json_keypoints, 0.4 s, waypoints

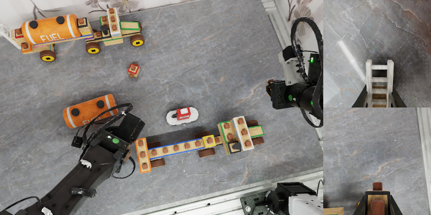R 309 -352 156, 50 -3 -87, -6 -100 0, 31. L 252 147 19, 14 24 -96, 87 -48 1, 31. Camera 162 7 759, 26 -6 -96, -22 -98 0
{"right": {"points": [249.5, -348.2, 259.6, 310.9, -326.5, 155.6, 307.7, -377.3, 155.6]}, "left": {"points": [235.4, 118.9, 134.1, 274.2, 134.9, 18.8, 229.5, 159.6, 18.5]}}

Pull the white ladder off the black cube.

{"right": {"points": [249.3, -348.1, 260.3, 309.7, -341.6, 156.3, 308.5, -361.6, 156.3]}, "left": {"points": [235.0, 118.7, 135.3, 279.9, 130.8, 19.8, 221.7, 163.2, 19.7]}}
